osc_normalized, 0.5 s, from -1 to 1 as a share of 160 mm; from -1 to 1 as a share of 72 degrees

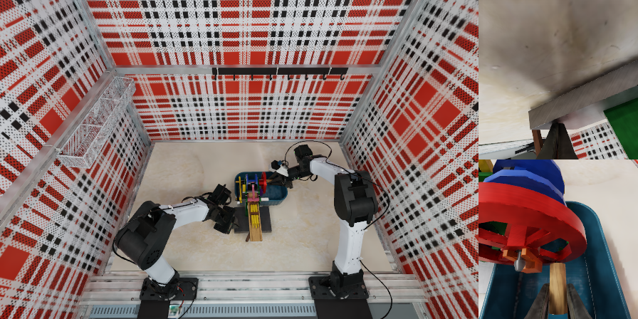R 407 -95 99, 1 83 -56, 100 0 2, 15. L 225 63 35, -1 -52 -85, 88 -41 25, 0. Camera -125 52 895, 64 0 -77, -1 -100 0

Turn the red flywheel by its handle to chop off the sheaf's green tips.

[0.075, -0.003, 0.103, -0.002, 0.003, -0.002, 1.00, 0.000, 0.000, 0.000, -0.001, -0.002, 0.000, 1.00]
